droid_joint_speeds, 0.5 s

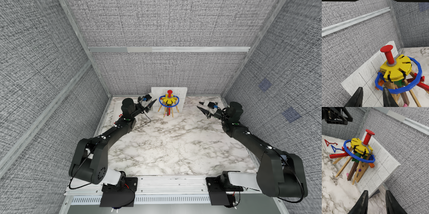R joints -1 80 46 26 -51 -36, 391 -180 276, 64 76 -8, 69 -52 50, 27. L joints -13 89 53 36 33 24, 431 111 298, 70 -72 2, -65 -64 -41, 31. Camera -57 67 796, 64 0 -77, 0 -100 0

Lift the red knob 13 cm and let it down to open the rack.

[0.63, -0.41, -0.13, -0.37, 0.78, 0.66, 0.72, -0.30, 0.26, 0.31, -0.22, -0.19, -0.36, 0.66]
